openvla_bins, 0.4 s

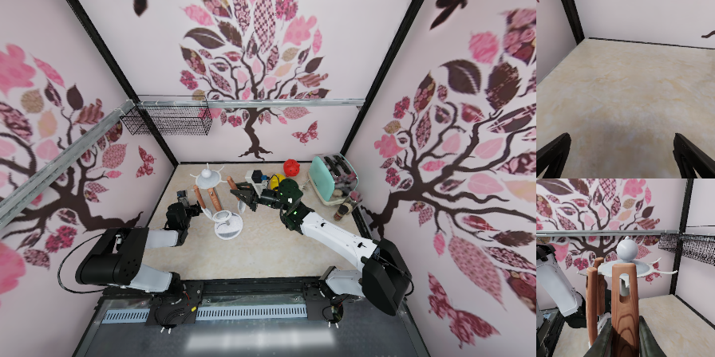R -113 35 541, -97 -24 5, 22 -76 61, 23. L -407 121 826, -19 -47 86, 98 -14 14, 95. Camera 799, 0 -64 -77

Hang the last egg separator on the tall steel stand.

126 127 128 128 128 128 0 128 128 128 128 128 128 255
